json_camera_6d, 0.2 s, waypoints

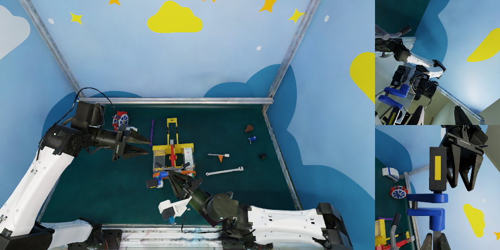R -50 162 584, -75 -60 30, 31 -71 -63, 7. L -132 69 569, 94 23 23, 29 -91 -30, 34. Camera 871, 0 -63 -78
{"right": {"position": [-0.050, 0.162, 0.584], "rotation": [-0.590, 0.380, -0.713, 0.310, -0.708, -0.634], "gripper": 0.007}, "left": {"position": [-0.132, 0.069, 0.569], "rotation": [-0.142, -0.355, 0.924, 0.294, -0.906, -0.303], "gripper": 0.034}}

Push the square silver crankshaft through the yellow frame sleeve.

{"right": {"position": [-0.038, 0.121, 0.566], "rotation": [-0.632, 0.382, -0.674, 0.447, -0.531, -0.720], "gripper": 0.000}, "left": {"position": [-0.131, 0.070, 0.565], "rotation": [-0.120, -0.326, 0.938, 0.289, -0.915, -0.281], "gripper": 0.034}}
